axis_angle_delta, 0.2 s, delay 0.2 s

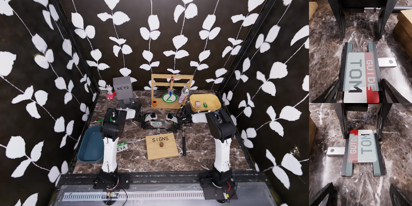R 371 -50 13, 5 82 -58, 100 -7 -1, 87. L 379 65 15, -3 -80 -60, -100 4 -2, 69. Camera -131 74 873, 64 -2 -77, -1 -100 1

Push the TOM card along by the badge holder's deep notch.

right position: 0.2 0.1 0.2; rotation: 0.73 -0.68 0.08 0.7; gripper: 8.8
left position: 0.0 0.0 0.0; rotation: 0.17 0.74 0.65 0.1; gripper: 5.8
